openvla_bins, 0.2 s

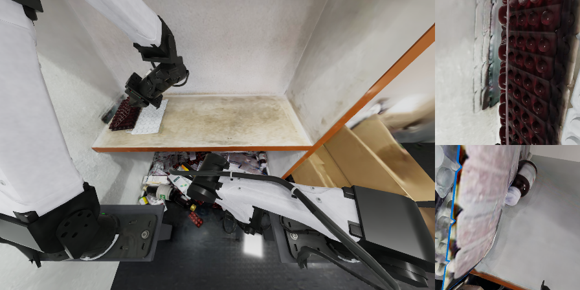R 211 212 599, 45 -46 77, 4 -85 -53, 47. L -293 -143 427, -84 28 46, 54 41 74, 4. Camera 688, -1 -58 -81

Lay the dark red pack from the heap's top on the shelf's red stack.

117 137 137 140 101 132 128 128 128 128 128 128 128 0
